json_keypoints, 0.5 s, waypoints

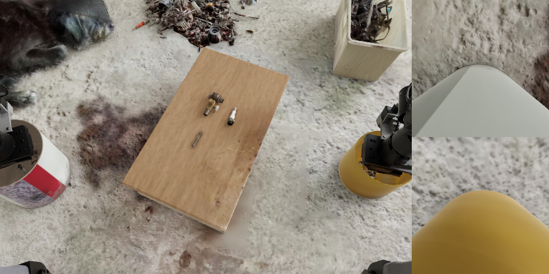R 272 -378 49, 8 -2 -100, -26 -97 -1, 20. L 292 417 78, 25 9 -96, 33 -94 0, 30. Camera 2 -3 723, 46 1 -89, 0 -100 -1
{"right": {"points": [262.2, -375.8, 168.1, 277.5, -358.4, 48.6, 267.0, -397.0, 48.4]}, "left": {"points": [262.0, 406.5, 193.7, 300.7, 393.3, 78.1, 283.8, 440.7, 78.0]}}

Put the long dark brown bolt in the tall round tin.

{"right": {"points": [262.2, -375.8, 168.2, 277.4, -358.9, 48.7, 267.1, -396.6, 48.5]}, "left": {"points": [260.6, 407.7, 193.1, 302.1, 388.4, 77.8, 281.1, 447.9, 77.5]}}
